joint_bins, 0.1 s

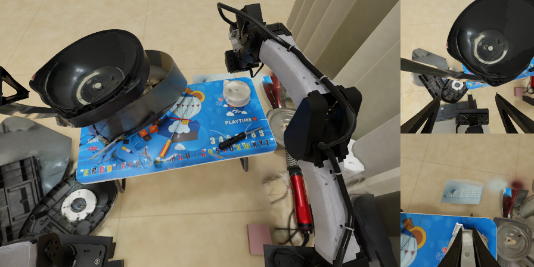R joints 18 150 143 -51 1 1, 601 -121 77, 52 16 -84, 29 -96 -1, 15. L joints 13 78 99 -84 7 11, 277 354 304, 48 -1 -88, 1 -100 1, 92. Camera 60 -29 587, 47 2 -88, 4 -100 0

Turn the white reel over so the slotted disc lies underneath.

128 130 131 127 128 128 10 128 128 128 128 128 128 255
